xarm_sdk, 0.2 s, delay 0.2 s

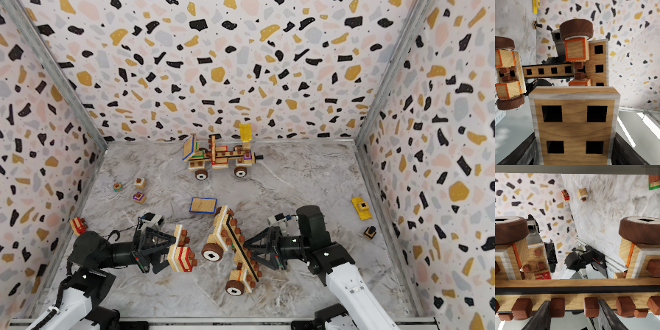R 170 -95 197, 8 95 -31, -26 -28 -92, 45. L 157 96 249, 10 -100 2, 16 4 99, 63. Camera -118 -107 907, 63 2 -77, 0 -100 -3
right.set_servo_cartesian([170.5, -94.7, 197.2, -108.9, 12.9, -9.5])
right.set_gripper_position(410)
left.set_servo_cartesian([156.9, 96.2, 249.0, 88.7, 9.2, 5.4])
left.set_gripper_position(571)

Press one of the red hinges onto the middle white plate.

right.set_servo_cartesian([156.4, -81.4, 256.4, -92.9, 8.8, -1.6])
right.set_gripper_position(0)
left.set_servo_cartesian([156.9, 96.2, 249.0, 88.6, 9.2, 5.4])
left.set_gripper_position(201)
